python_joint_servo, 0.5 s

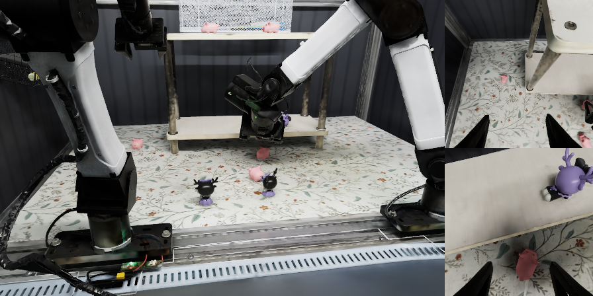R joints 51 113 68 -18 44 58, 361 -44 69, 74 -19 -65, -30 -95 -6, 68. L joints -12 71 77 -48 -7 -7, 348 259 300, 74 -1 -67, -2 -100 0, 67. Camera -445 175 364, 92 -12 -37, -13 -99 0
right.servo_j([0.892, 1.978, 1.192, -0.311, 0.775, 1.015])
right.gripper.move(0.068)
left.servo_j([-0.204, 1.235, 1.337, -0.839, -0.128, -0.115])
left.gripper.move(0.067)

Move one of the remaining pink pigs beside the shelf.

right.servo_j([0.890, 2.042, 1.232, -0.372, 0.810, 1.058])
right.gripper.move(0.069)
left.servo_j([-0.043, 1.284, 1.179, -0.702, 0.049, 0.051])
left.gripper.move(0.068)
